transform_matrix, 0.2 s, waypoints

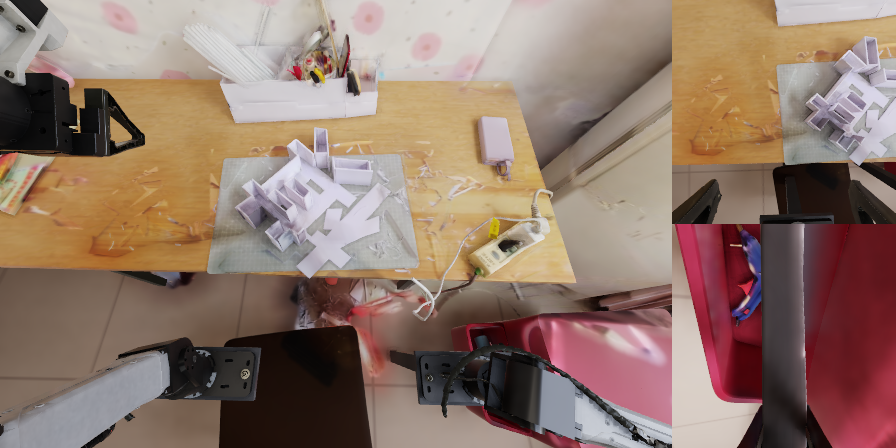R -80 -507 397, -3 -26 -96, 16 -95 26, 25. L 271 287 1046, 47 -3 -88, -3 -100 3, 92. Camera 56 -1 1291, 40 1 -92, 2 -100 -1
right matrix: 0.986 0.163 -0.035 -0.080 0.148 -0.953 -0.264 -0.507 -0.076 0.255 -0.964 0.397; gripper: 0.025
left matrix: 0.883 -0.025 0.468 0.271 -0.011 -0.999 -0.034 0.287 0.469 0.026 -0.883 1.046; gripper: 0.092

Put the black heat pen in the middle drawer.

right matrix: 0.987 0.161 0.007 -0.068 0.159 -0.964 -0.212 -0.481 -0.028 0.210 -0.977 0.380; gripper: 0.000
left gripper: 0.093
